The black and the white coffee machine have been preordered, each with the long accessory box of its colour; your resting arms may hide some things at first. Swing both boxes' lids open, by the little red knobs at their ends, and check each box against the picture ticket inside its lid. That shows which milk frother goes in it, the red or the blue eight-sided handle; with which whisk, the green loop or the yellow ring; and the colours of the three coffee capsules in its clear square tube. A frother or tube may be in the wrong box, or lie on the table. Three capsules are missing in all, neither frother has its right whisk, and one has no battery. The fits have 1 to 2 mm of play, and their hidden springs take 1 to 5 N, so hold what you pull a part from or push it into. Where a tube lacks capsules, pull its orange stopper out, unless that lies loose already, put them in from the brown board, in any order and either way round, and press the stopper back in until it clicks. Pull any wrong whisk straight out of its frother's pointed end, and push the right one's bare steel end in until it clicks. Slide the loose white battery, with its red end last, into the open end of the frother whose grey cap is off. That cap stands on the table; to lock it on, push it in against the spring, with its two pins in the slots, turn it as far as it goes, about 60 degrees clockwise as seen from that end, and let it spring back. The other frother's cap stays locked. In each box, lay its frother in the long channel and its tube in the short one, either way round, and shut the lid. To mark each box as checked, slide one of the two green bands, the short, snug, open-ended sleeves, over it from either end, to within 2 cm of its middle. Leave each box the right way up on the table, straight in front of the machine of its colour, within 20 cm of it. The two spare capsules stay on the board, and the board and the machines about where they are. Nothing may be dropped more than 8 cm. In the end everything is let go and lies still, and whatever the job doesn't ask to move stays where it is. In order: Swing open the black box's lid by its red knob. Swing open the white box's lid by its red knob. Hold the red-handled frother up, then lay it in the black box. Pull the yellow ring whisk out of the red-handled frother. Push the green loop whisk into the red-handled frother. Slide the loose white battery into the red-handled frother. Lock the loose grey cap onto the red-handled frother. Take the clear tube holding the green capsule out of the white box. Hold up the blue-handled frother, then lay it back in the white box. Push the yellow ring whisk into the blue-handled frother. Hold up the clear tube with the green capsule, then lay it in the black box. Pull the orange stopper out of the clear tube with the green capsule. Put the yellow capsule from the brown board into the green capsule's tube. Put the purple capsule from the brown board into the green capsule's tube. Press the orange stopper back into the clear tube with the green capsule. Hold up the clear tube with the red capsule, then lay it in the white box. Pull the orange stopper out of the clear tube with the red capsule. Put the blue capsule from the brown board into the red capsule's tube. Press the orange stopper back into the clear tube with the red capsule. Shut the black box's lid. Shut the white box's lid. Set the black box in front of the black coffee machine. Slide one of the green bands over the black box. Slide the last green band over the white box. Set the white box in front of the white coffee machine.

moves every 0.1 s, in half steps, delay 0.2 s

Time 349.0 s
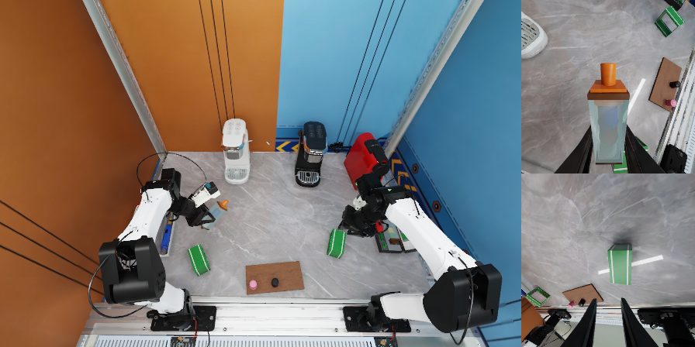C550 R575686340478597510590524462032 L453687354554582519557481420037

R588506478508482476500 L391538487483458545490
R583506476507484479500 L393536487483460545490
R585506476506482477500 L390534485483460547490
R588506478506480477500 L386532486483458547490
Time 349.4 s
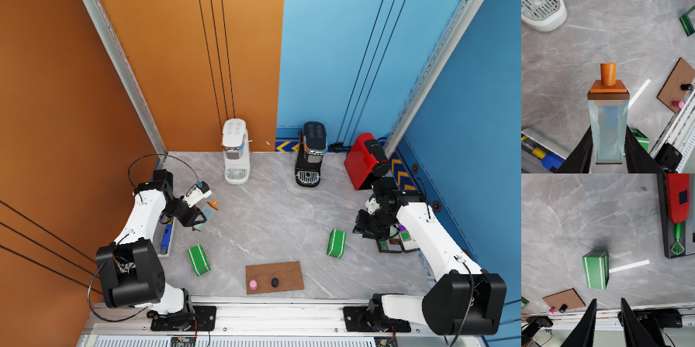C550 R587688338487599510593516467032 L445689354544587521570481432037

R582506479507482479500 L390530485485460547490
R586506480508482476500 L386528486483458547490
R586506482508480474500 L384526486483456547490
R583502487510482476500 L387524488483458547490
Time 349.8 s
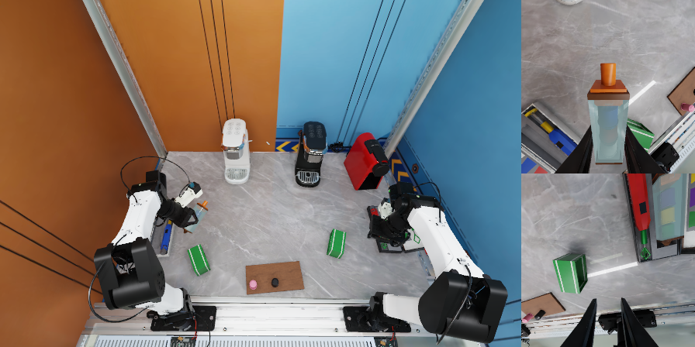C550 R598691335494599509595508471032 L437691354535591522580483443037

R585502488510482474500 L383522489483458547490
R589504488510480474500 L379520489484456549490
R583502489510482476500 L381520491483458547490
R586502490510482474500 L379520489481456548490
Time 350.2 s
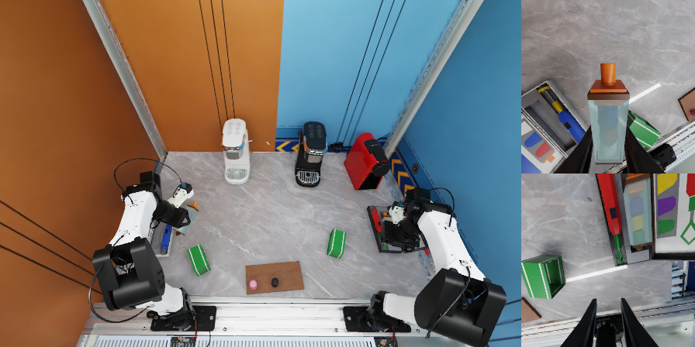C550 R612693332503599510597499476032 L428692353523595522591487460037

R588502492510480472500 L377520489480456550490
R584502491510482474500 L381518489481458548490
R588504492508482472500 L376516486482456550490
R590506492507480470500 L374514484480454550490
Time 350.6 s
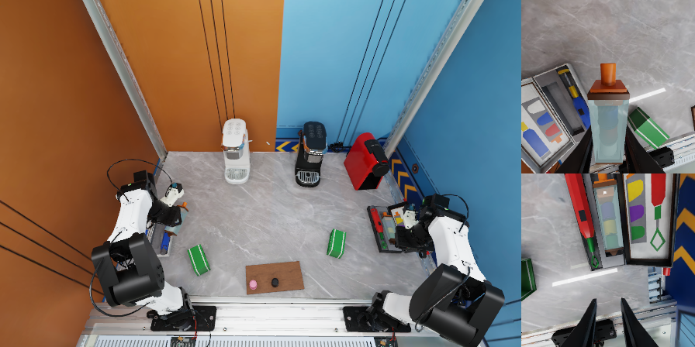C550 R624695330512598513598490481032 L419694353513597519597492476037

R582506495508482472500 L378512485482458550490
R576506494508482472500 L380518485482460550490
R567502499508482472500 L386522482481464548490
R561500500506484473500 L390524481481466546490
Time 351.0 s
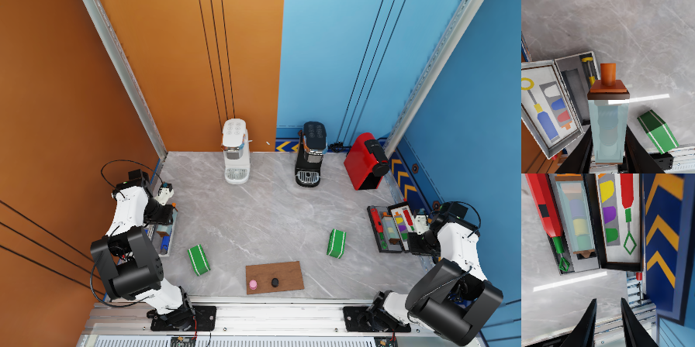C550 R635698328521597515597481487032 L411696353503599514600498492037

R551498500506486477500 L396518484485470545490
R541498502506488477500 L411518486489476542490
R531498501507490479500 L421518486490482540490
R522496500507492479500 L428522483490486536490
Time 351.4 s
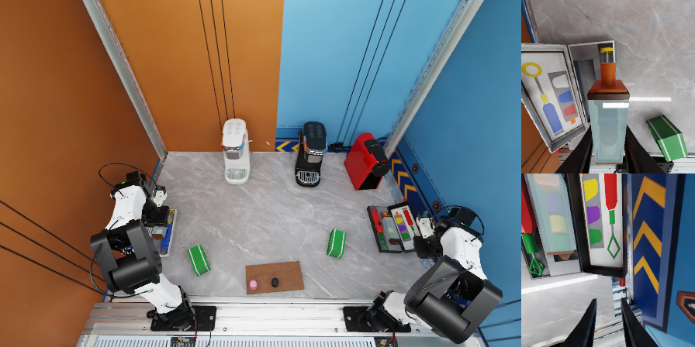C550 R641700327527595518596474492032 L406699353498599510600502501037

R520490501507494479500 L432530479487488534490
R521486503509494478500 L435534474485490533490
R521484503509494478500 L435536474485490533490
R521486503509494480500 L435532474485490533490
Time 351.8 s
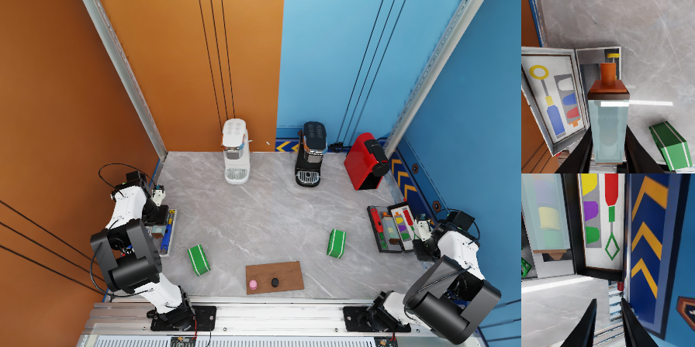C550 R642702327532593519595468496032 L405701354497599512600503502037

R519484503507496483500 L435524474485490533490
R517482503508498485500 L435518474485490533490
R515480504506500487500 L435516474485490533490
R512480500506500489500 L437514474485490533490
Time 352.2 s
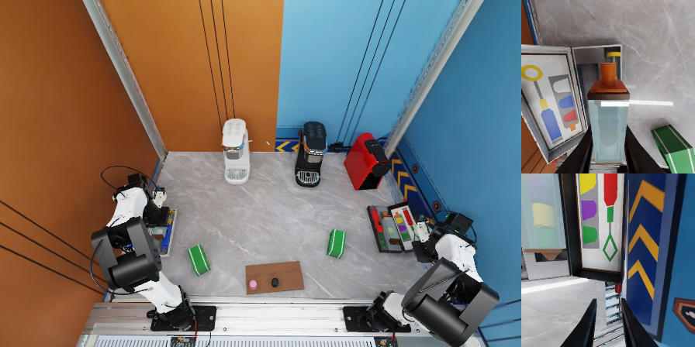C550 R643703327535592520594465498032 L405702354497599512600503502037

R510482500507500491500 L437514472485490533490
R510482500507500491500 L441512473485490533490
R508484501505500493500 L449506476486492529490
R506492499 L458500480490494526490
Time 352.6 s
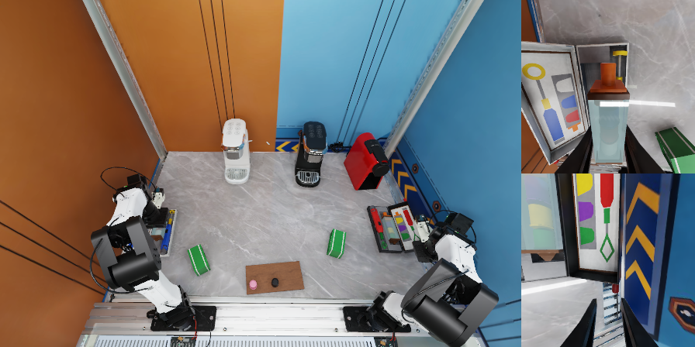C550 R644701328538590522592462498032 L402705353492599509600507505037

R504498497 L465496485491496522490
L471496486493498517490
L478494489494498515490
L484496490496498511490
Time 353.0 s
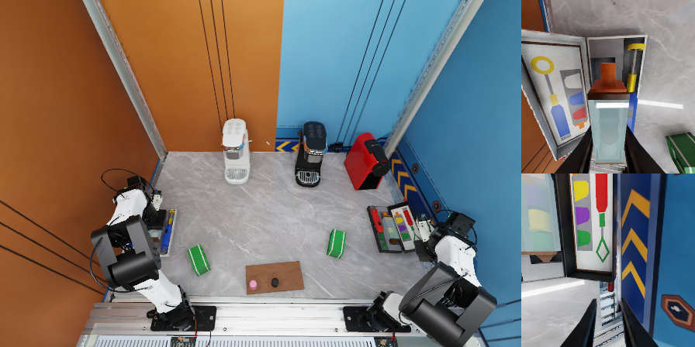C550 R644700328539589523592461497032 L399705352486599507599514506037

L491496493497500507490
L495498497
hold
hold
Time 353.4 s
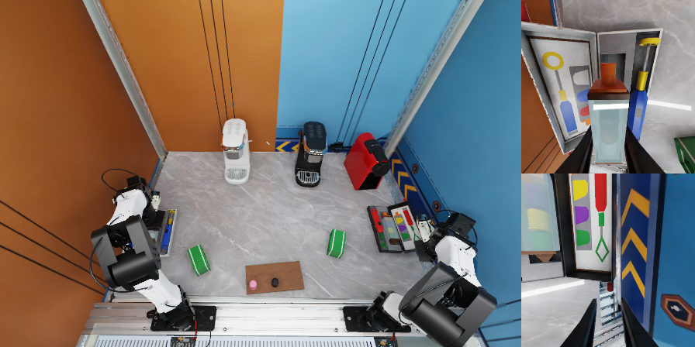C550 R644700328539589523592461497032 L397705351482598505598518506037

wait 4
R502506502 L500506502504502499490
R507510503 L498516502506502499490
R509514505 L497522505508502499490
R511516506500498500500 L497522509510502498490
R511520506 L498514514510504498490
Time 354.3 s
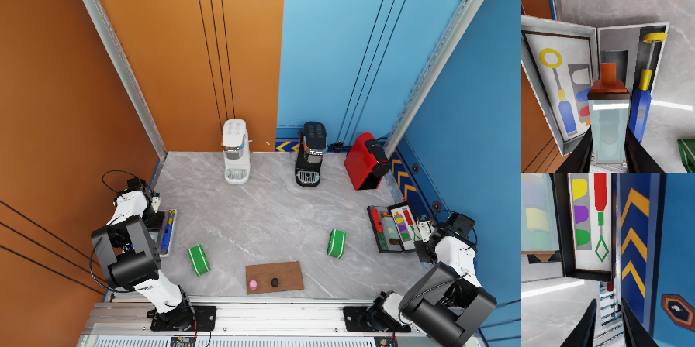C550 R645701327539589523592461497032 L397707349482598504598518506037

R511520506 L499512516510504498490
R511520508 L501510516508504499490
R512520510 L502512512506502499490
R510520511 L506512509
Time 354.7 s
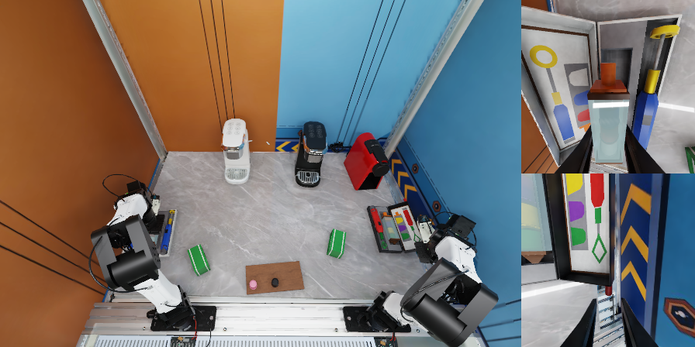C550 R647703328539589522592460497032 L396710350481598507598518506037

R510520511 L506514509
R508520511 L509510509
R508520511 L512508510
R508522511 L516508510
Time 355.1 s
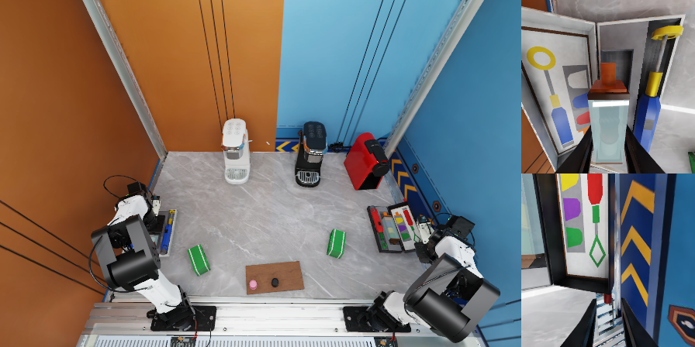C550 R648706328540589522592460497032 L396711350481598507598519506037

R508522511 L516506510
R508516509 L516506510
R503510508 L514504510
R503506506 L511504508
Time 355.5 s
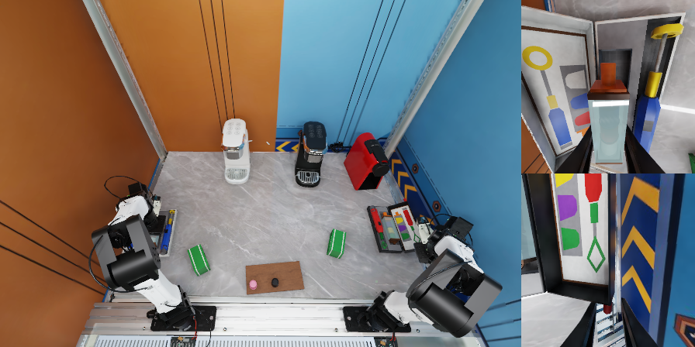C550 R649708329540589522592460497032 L396711350481598507598519506037

R501506506 L509504509
R499508504 L509504509
R499508504 L509502507
R499506504 L507502505
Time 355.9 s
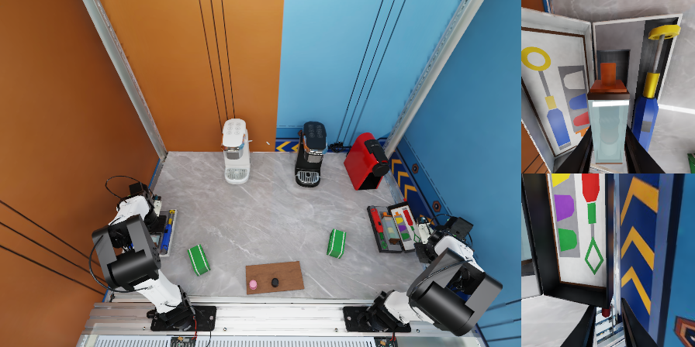C550 R649708329540589522591460497032 L397711351481598508598519506037

R496504503 L504502501
R498502502
hold
hold
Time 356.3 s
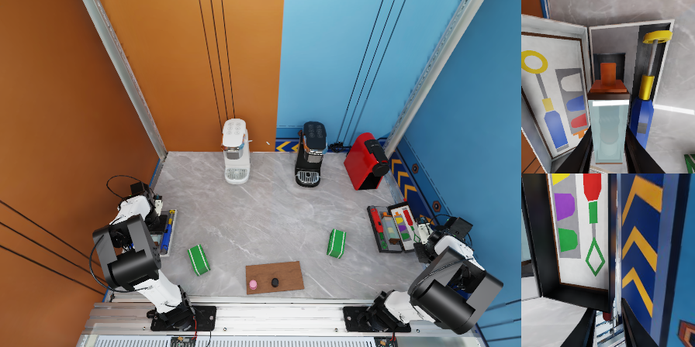C550 R649709329539589522592460498032 L397712351482598509598518506037

hold
hold
R500500500500498500468 L500502500
R500500500500498500468 L500504502
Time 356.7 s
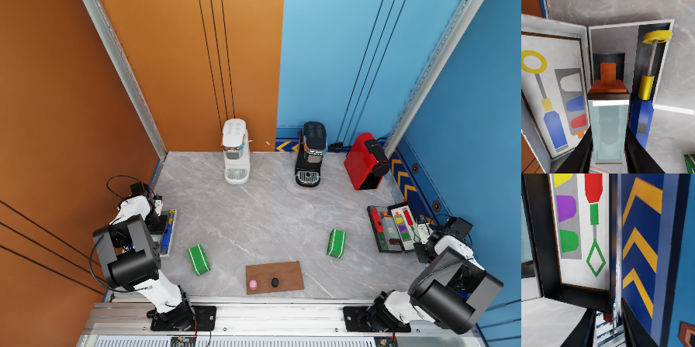C550 R649709330539589523592461498023 L398712351482598509598518506037

R500500500500500500487 L500508502
R500500500500500500490 L500510502
R490484500500500510490 L502512502
R478468500501500520490 L503512504
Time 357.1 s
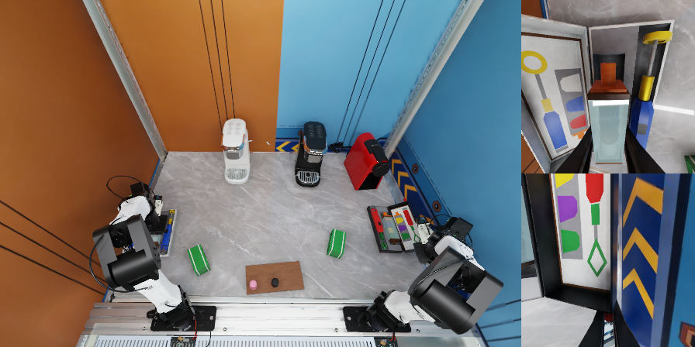C550 R649709330539589523592461498011 L397712351482598509598518506037

R464456500501500530490 L503512504500500498490
R453450499500498536490 L500514502
R443450499500500538490 L500514502501500494490
R437454498500500540490 L500514500501500492490
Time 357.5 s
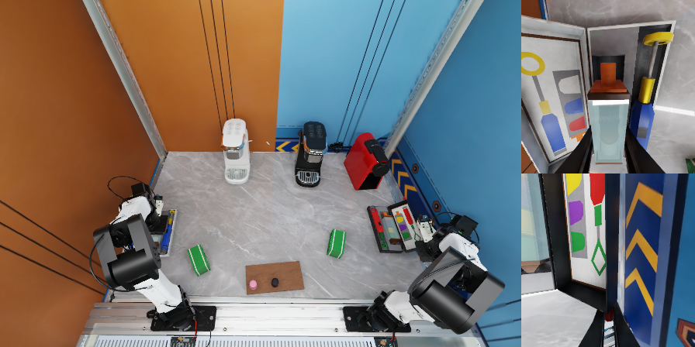C550 R646704330527593524596473499011 L398713352481598510598518507037

R434464494500502536490 L500514498500502488490
R439470496499504533490 L502514498498502488490
R445474497500504526490 L504512497498502488490
R461476496499504518490 L504508499499502492490
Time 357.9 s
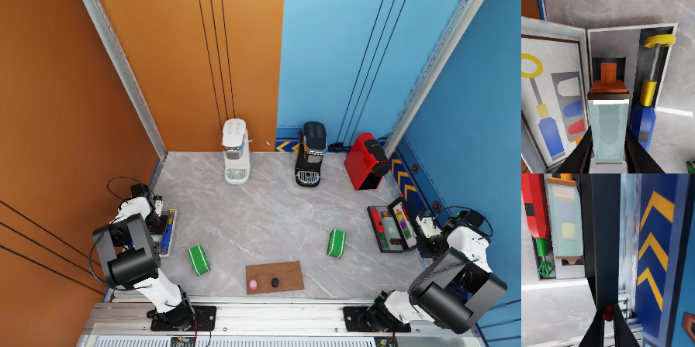C550 R639700330512596524599488498011 L397714352484598510599515507037

R465478499500502514490 L502506502499502492490
R465478499500500510490 L502506502499502492490
R464480502502498510490 L502506502498504490490
R462480500502498510490 L502506502499502492490
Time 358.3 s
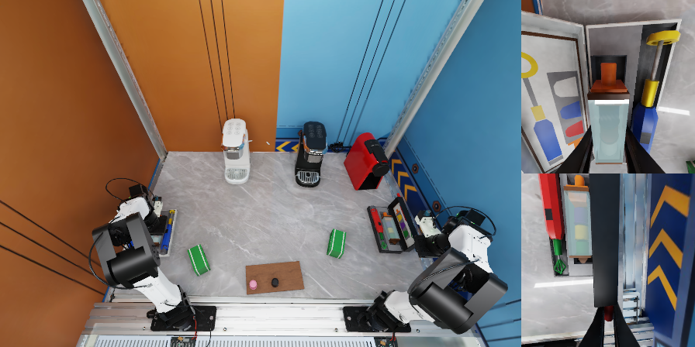C550 R636699330507597524600493497011 L397714352486598510599513507037

R464482500502498510490 L502506502499502492490
R462482500502498510490 L502506500
R467482499502498510490 L502506500
R472484501501498508490 L502506500
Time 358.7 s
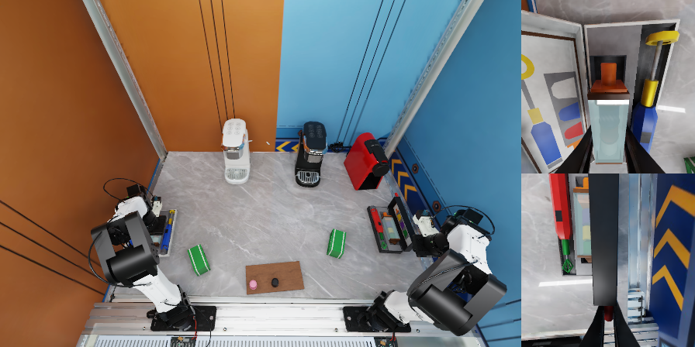C550 R633699330505597524600496496011 L397715352489599510599510507037

R476484500501498506490 L502506500
R478484500 L500506500
R480484499 L500506500
R480484499 L500506498
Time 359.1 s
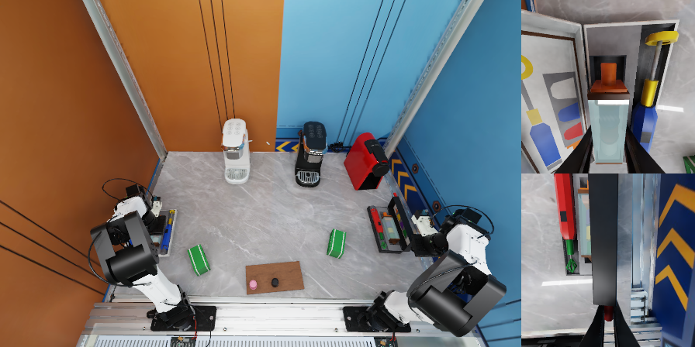C550 R632699330503597524600497496011 L397715352490599510599509507037

R484486501 L500506498
R490490500 L500506498
R496494501 L500506500
R500494502 L500506498
